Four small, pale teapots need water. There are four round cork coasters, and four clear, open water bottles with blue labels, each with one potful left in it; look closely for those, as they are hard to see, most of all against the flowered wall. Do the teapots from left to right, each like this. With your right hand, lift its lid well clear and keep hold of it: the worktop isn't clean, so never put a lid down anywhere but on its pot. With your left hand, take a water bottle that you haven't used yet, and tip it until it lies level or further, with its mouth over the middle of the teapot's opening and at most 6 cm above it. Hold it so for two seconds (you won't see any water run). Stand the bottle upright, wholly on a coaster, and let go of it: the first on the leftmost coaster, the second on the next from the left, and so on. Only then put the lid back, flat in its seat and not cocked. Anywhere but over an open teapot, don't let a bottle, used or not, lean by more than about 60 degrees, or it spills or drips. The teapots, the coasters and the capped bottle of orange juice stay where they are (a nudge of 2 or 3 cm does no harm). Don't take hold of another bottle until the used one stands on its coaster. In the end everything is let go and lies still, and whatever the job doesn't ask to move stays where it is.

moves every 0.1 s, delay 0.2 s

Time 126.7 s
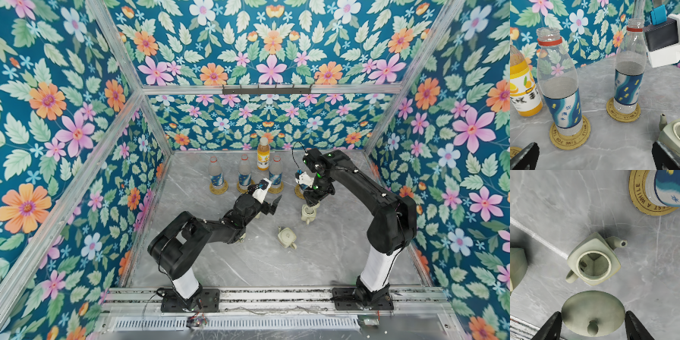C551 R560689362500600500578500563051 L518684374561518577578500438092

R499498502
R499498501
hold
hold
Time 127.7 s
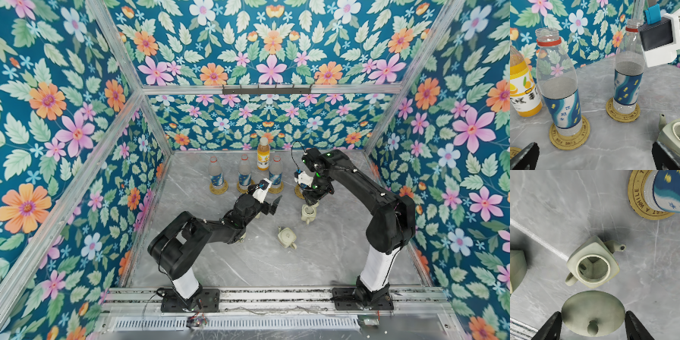C551 R559689363500600501577500563051 L518684374561518577578500438092

R498528501508501504490
R497522504506501503490
R497519506503501501490
R498514505501501500490
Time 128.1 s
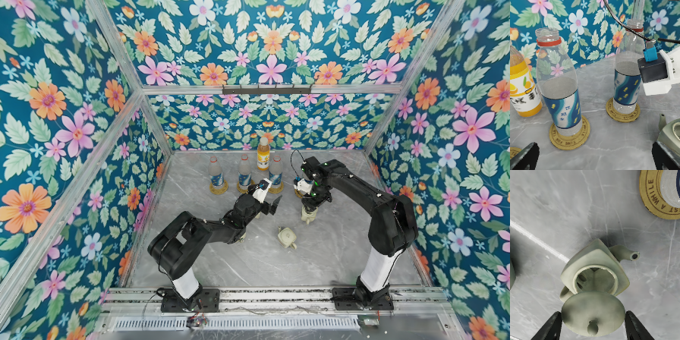C551 R560700361499600501577500564051 L518684374561518577578500438092

R500515501498501499490
R501515498496501499490
R502512496497501499490
R502508497
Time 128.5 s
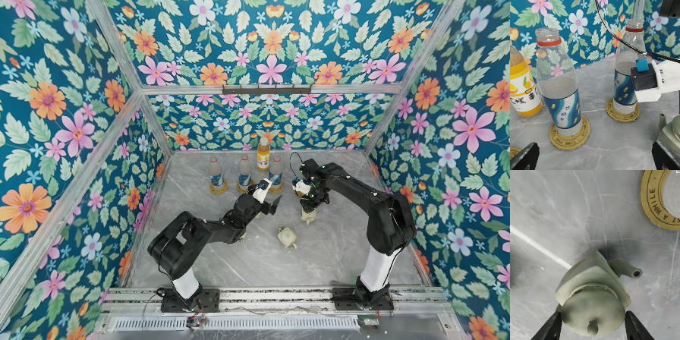C551 R559703363499600503577499564051 L518684374561518577578500438092

R502505497
R502505496
R502505496
R502505496
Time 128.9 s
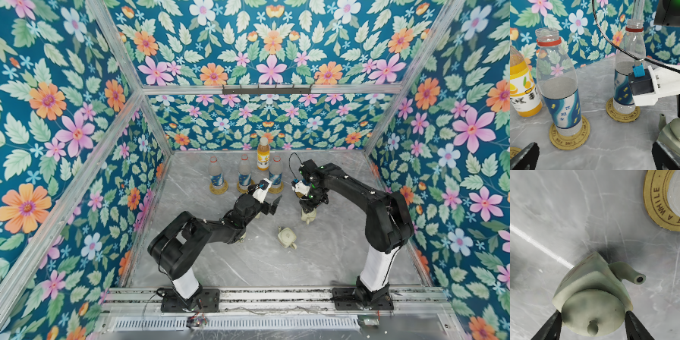C551 R559705363499600502577499564051 L518684374561518577578500438092

R502505496
R502505496
R502504497
R501502498
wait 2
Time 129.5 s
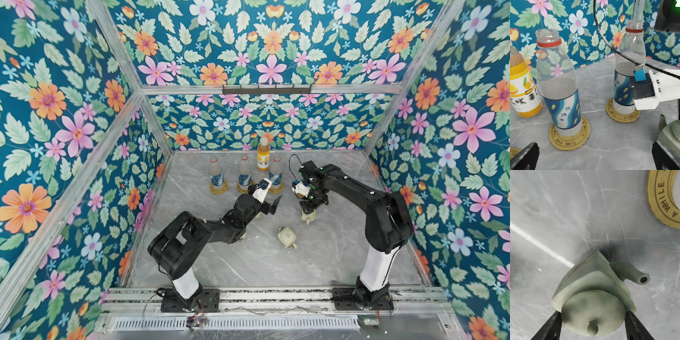C551 R559706362500600501577500564051 L518684374561518577578500438092

R501501499499501500522
R501501499499500500522
R500501499500500500515
hold
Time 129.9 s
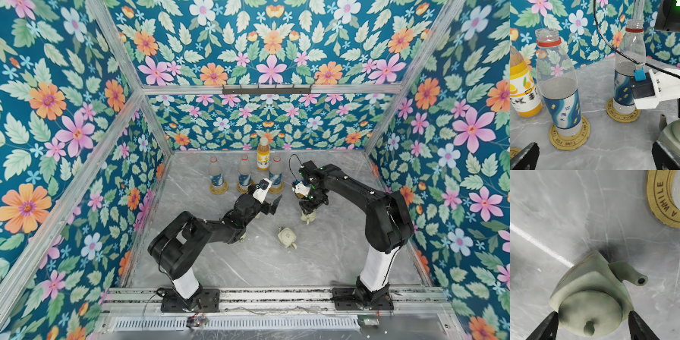C551 R559706362500600501577499563064 L518684374561518577578500438092

hold
R500498502
R499492502502500501500
R499486503504500502500
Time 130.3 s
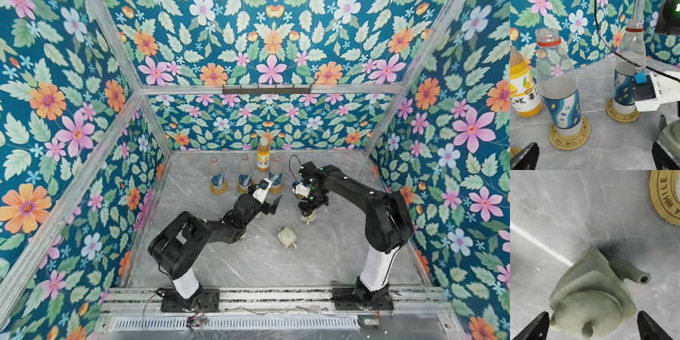C551 R560706362500600500578500563072 L518684374561518577578500438092

R498476504507500503500
R498466505510500504500
R497457505513500506500
R498455505514500506500
R499462503511500505500
R499471502508500504500
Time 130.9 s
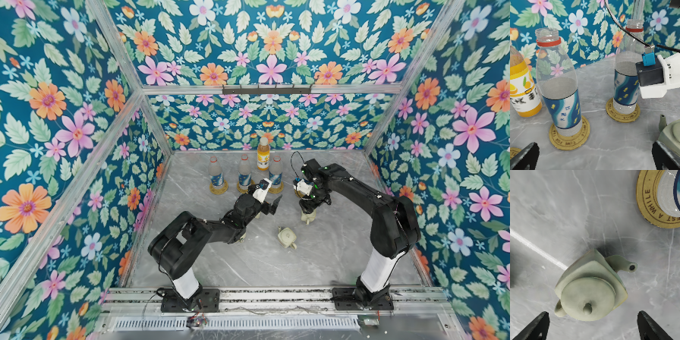C551 R559700363497600508578497563072 L518684374561518577578500438092

R499482501505500502500
R499486501504500502500
R499487501503500502500
R499487501503500502500
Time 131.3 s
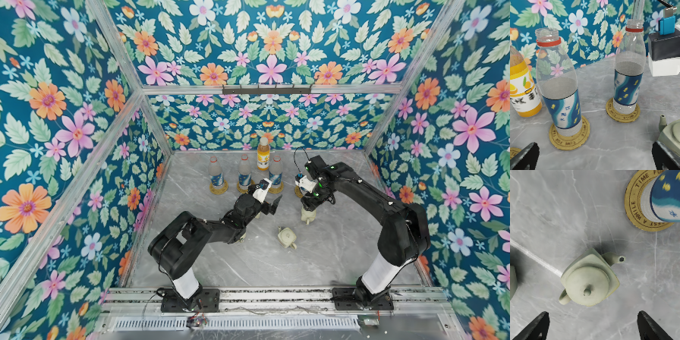C551 R559694363494599514578496563072 L518684374561518577578500438092

R499487501503500502500
R498487501504499502500
R498488502503500502500
R498491502
R499496502
hold
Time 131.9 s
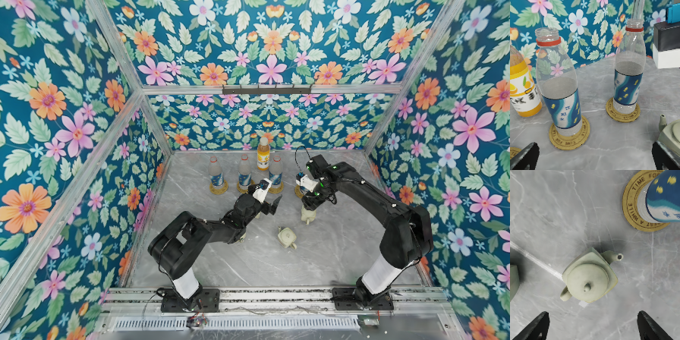C551 R559691363493598516578495563072 L518684374561519577578500438092

hold
hold
hold
hold
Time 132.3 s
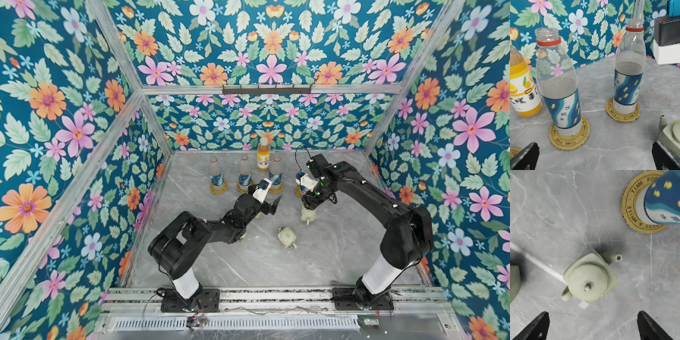C551 R559691363493598516578495563072 L518684374561519577578500438092

hold
hold
hold
hold
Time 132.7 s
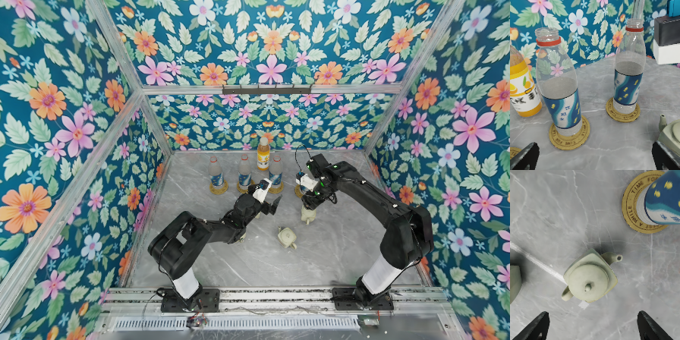C551 R559691363493598516578495563072 L518684374561519577578500438092

hold
hold
hold
hold
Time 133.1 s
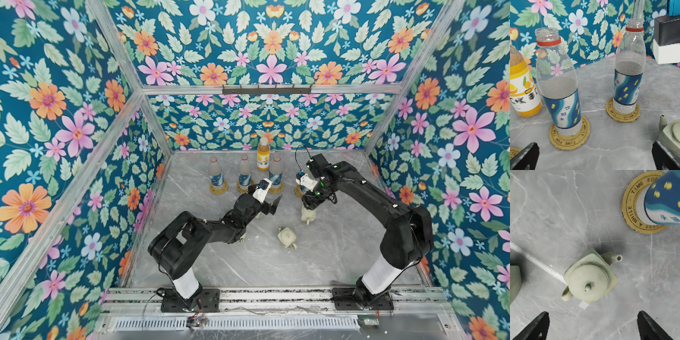C551 R559691363493598516578495563072 L518684374561519577578500438092

done
